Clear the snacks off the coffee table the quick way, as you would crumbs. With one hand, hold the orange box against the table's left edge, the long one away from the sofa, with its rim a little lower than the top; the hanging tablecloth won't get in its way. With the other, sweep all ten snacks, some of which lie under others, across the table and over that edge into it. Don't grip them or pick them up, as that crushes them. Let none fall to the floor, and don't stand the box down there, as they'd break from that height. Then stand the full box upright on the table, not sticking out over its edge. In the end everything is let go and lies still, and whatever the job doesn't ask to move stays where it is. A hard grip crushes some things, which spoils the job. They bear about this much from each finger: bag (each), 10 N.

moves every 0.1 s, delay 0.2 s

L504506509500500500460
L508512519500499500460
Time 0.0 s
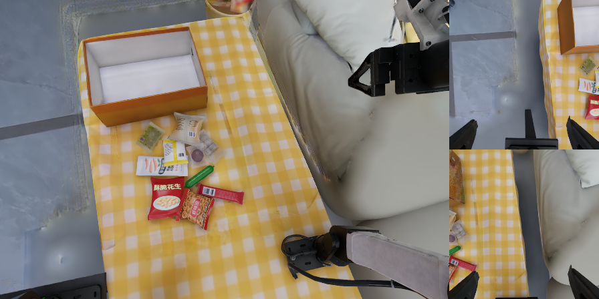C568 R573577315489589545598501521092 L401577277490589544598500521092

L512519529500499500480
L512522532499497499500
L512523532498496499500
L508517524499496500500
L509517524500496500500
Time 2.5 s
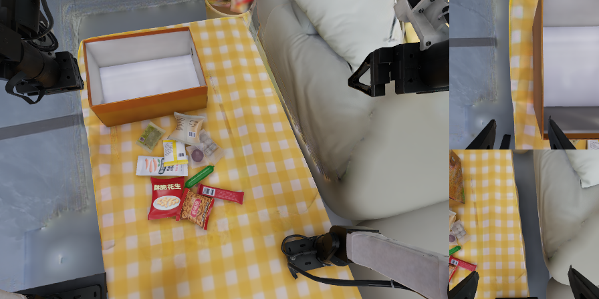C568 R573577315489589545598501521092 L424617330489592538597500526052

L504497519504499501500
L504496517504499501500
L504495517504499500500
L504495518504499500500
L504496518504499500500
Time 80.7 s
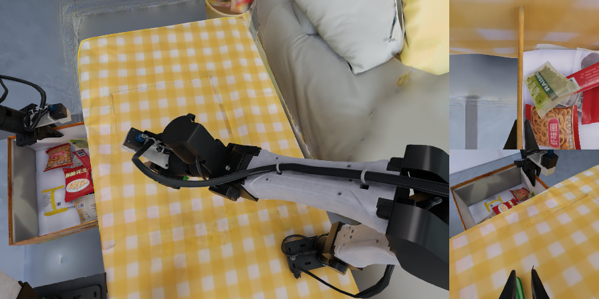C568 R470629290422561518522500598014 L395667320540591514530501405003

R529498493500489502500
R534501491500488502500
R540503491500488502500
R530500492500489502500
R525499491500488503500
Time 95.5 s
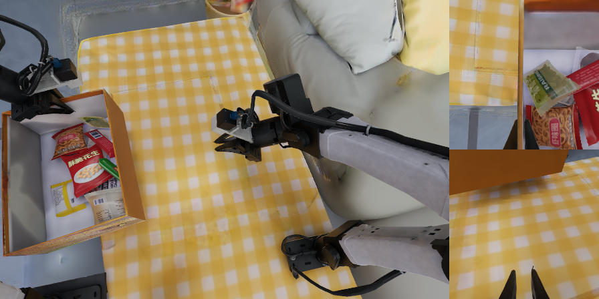C568 R508627300419559497497501600014 L425624318544589512533496406003

L524503511503503505498
L526503515504503505498
L530503518504503505498
L524503517504504505498
L525505520505504505498
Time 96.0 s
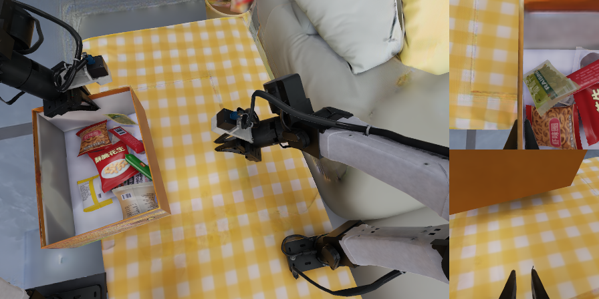C568 R508627300419559497497501600014 L439624321544589511533496406003

L525509524505503505498
L525514524504503505498
L523515522504504505498
L513521519504504505498
L504523519505504505498
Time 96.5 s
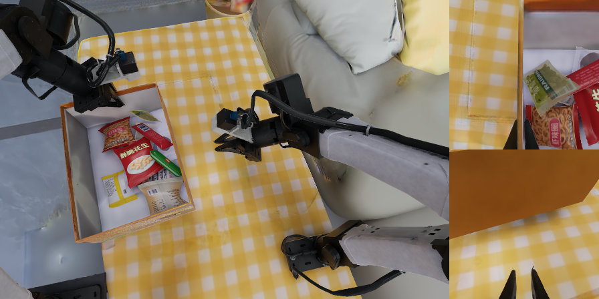C568 R508627300419559497497501600014 L452623323544589511533495406003

L500526517505504505498
L498528513504504505498
L499529509502505505498
L499528506501505505498
L499527506502506505498
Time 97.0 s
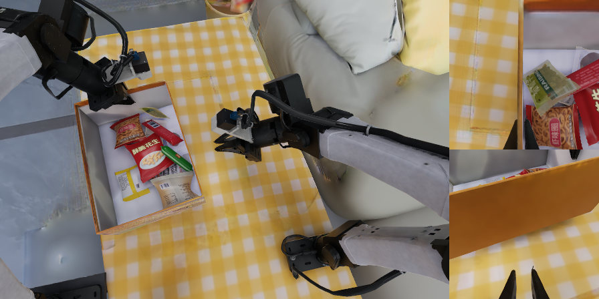C568 R508627300419559497497501600014 L455626327543589514535498406003

L498527506502506504498
L497528506502506505498
L497527506502506505498
L497525506502506505498
L497523506502506505498
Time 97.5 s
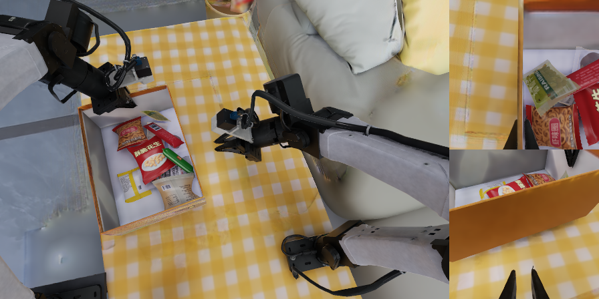C568 R508627300419559497497501600014 L456629327543589514535498406003

L498521506502506504498
L498521506502506504498
L498521506502506504498
L498520506502506504498
L497517504501506504498
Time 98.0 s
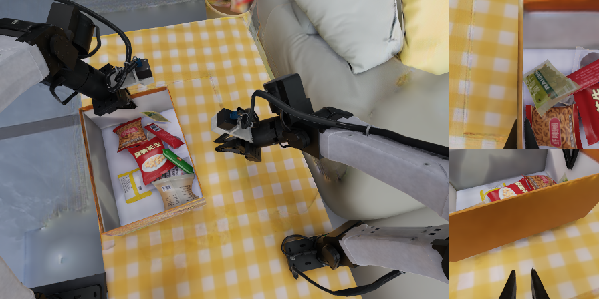C568 R508627300419559497497501600014 L456631327543589514535498406003

L498510502501505504498
L499504502502503502498
L498503503502502502498
L498503502
L498503502
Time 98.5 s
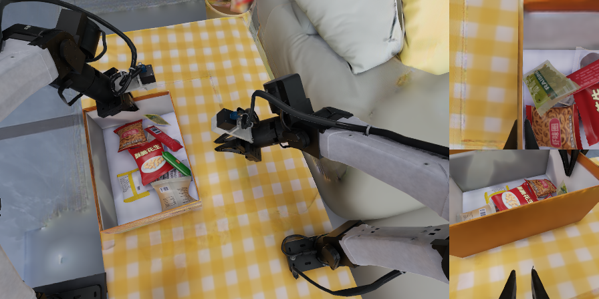C568 R508627300419559497497501600014 L456635327541590513531499405003

L498502501
L498502501
L498502501
L499502501
L499502501
L499502500
L499502500
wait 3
L500501500500501500539
L499501500500501500539
L499501498499500500522
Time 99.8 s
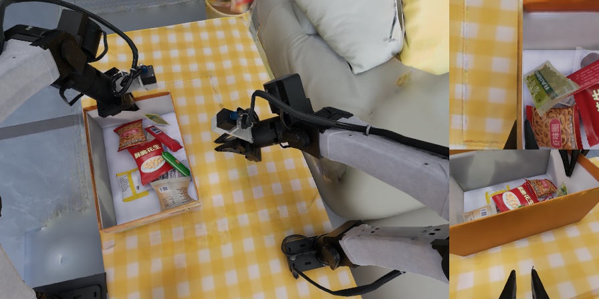C568 R508627300419559497497501600014 L456635328541590514530501405011

L498500498
L498500498
L498500499
L496493498
L493487497
L488474498
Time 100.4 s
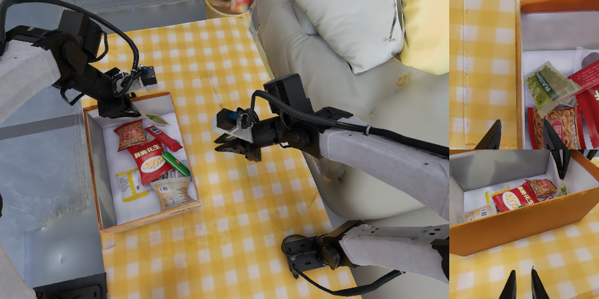C568 R508627300419559497497501600014 L456636328541590513528501404041

L483460501503498500500
L481447506506499499500
L481440508509500499500
L477440502511501499500
L472442494511501499500
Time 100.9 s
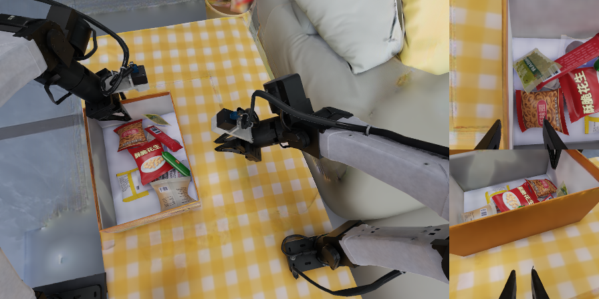C568 R508627300419559497497501600014 L451631323540591505530492405041

L474450491510501499500
L479459493510501500500
L486470494509502500500
L489477492507502500500
L490481491505501500500
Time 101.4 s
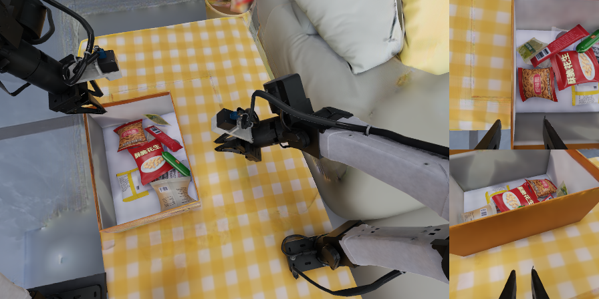C568 R508627300419559497497501600014 L442619320541591509531496405041

L490481492505501500500
L491481492505500500500
L492480492505500500500
L492480493505500500500
L493481494505500500500
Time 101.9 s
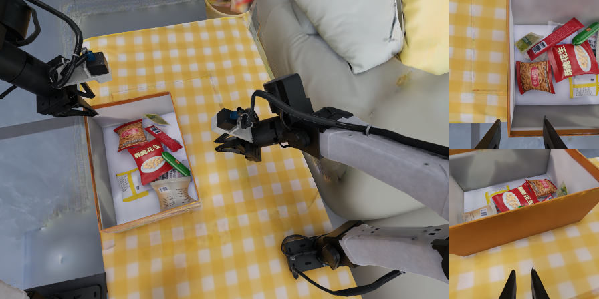C568 R508627300419559497497501600014 L438617317541591510530497405041

L495483496504500500500
L497484497504500500500
L498484498504500500500
L498484499505500500500
L498484499505500500500
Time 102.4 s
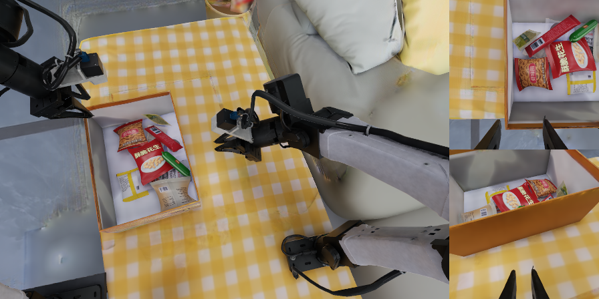C568 R508627300419559497497501600014 L437616316541591510530497405041

L498485499504500500500
L499491499
L499497500
hold
hold
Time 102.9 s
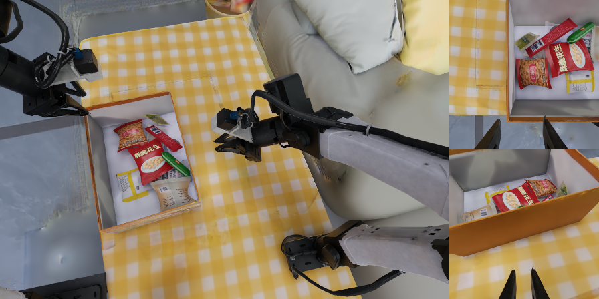C568 R508627300419559497497501600014 L437613315541590513530500405041

hold
hold
hold
hold
hold
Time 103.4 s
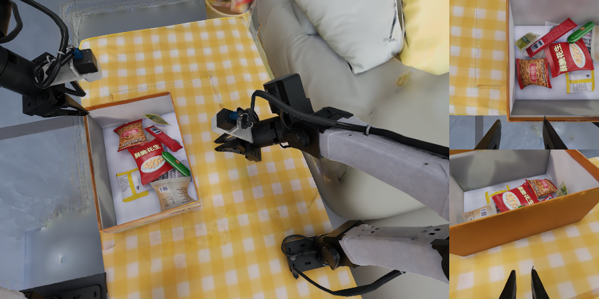C568 R508627300419559497497501600014 L436613315541590513530500405041

hold
hold
hold
hold
hold
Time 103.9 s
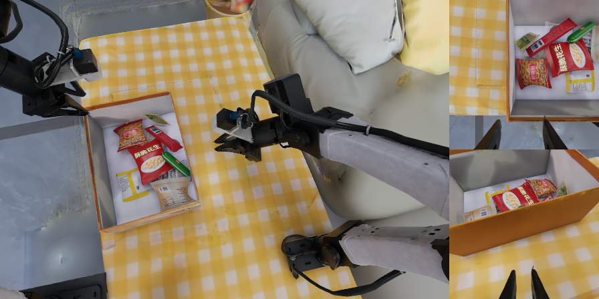C568 R508627300419559497497501600014 L436613315541590513530500405041

hold
hold
hold
hold
hold
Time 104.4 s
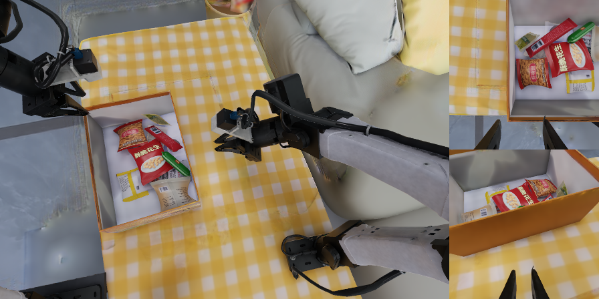C568 R508627300419559497497501600014 L436613315541590513530500405041

done
